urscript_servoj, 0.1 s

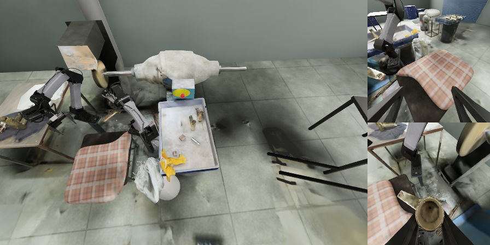R joints 56 30 46 -59 -17 -18, 58 -68 219, 13 74 -66, 99 -15 3, 38. L joints 171 54 46 -62 -63 -68, -190 122 220, -28 -86 -42, -95 32 -2, 91. Camera -431 -720 1027, 51 14 -85, 27 -96 0
servoj([0.9791, 0.5208, 0.7980, -1.0250, -0.2988, -0.3224]) # right
rq_move(150) # right
servoj([2.9885, 0.9477, 0.8045, -1.0893, -1.0998, -1.1882]) # left
rq_move(2) # left

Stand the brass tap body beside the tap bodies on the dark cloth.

servoj([1.2607, 0.5242, 0.8065, -0.9261, -0.2253, -0.1705]) # right
rq_move(255) # right
servoj([2.9958, 0.9542, 0.8506, -1.2127, -1.1882, -1.3081]) # left
rq_move(1) # left
